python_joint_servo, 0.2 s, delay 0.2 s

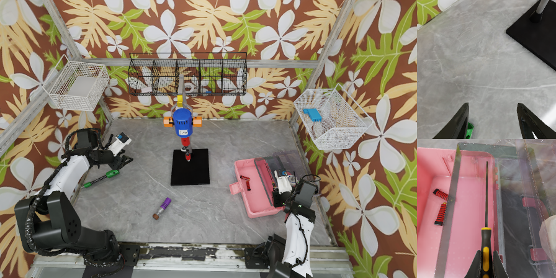R joints -29 47 24 -26 -26 -30, 242 -354 91, 71 9 -69, 18 -98 5, 12. L joints 15 82 61 -36 32 49, 363 308 154, 57 -39 -72, -66 -75 -11, 58. Camera -127 -66 871, 64 1 -77, 2 -100 0
right.servo_j([-0.501, 0.812, 0.416, -0.459, -0.450, -0.530])
right.gripper.move(0.012)
left.servo_j([0.258, 1.436, 1.057, -0.626, 0.555, 0.855])
left.gripper.move(0.058)

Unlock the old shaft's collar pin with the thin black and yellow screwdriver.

right.servo_j([-0.504, 0.809, 0.415, -0.503, -0.470, -0.517])
right.gripper.move(0.000)
left.servo_j([0.410, 1.814, 1.383, -1.098, 0.285, 1.339])
left.gripper.move(0.054)
